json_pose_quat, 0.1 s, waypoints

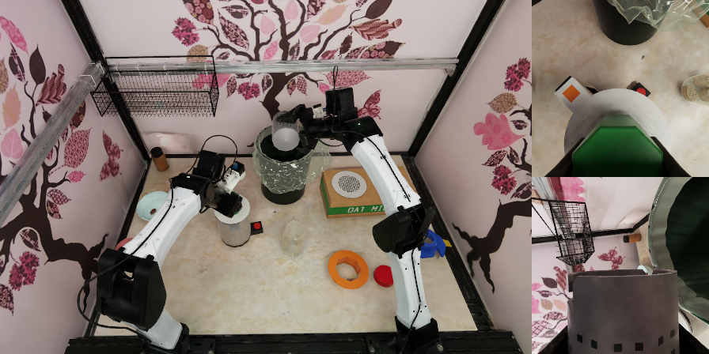R 515 -1 353, 40 83 -39, -19 -34 -92, 76. L 372 166 192, 42 -28 -86, -57 -82 -1, 56. Camera -132 62 905, 65 0 -76, -2 -100 -1
{"right": {"position": [0.515, -0.001, 0.353], "rotation": [0.542, -0.810, 0.195, -0.114], "gripper": 0.076}, "left": {"position": [0.372, 0.166, 0.192], "rotation": [0.075, 0.920, -0.291, 0.249], "gripper": 0.056}}

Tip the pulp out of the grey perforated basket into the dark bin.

{"right": {"position": [0.515, -0.001, 0.351], "rotation": [0.549, -0.716, 0.427, 0.058], "gripper": 0.035}, "left": {"position": [0.373, 0.165, 0.176], "rotation": [0.080, 0.919, -0.290, 0.255], "gripper": 0.015}}
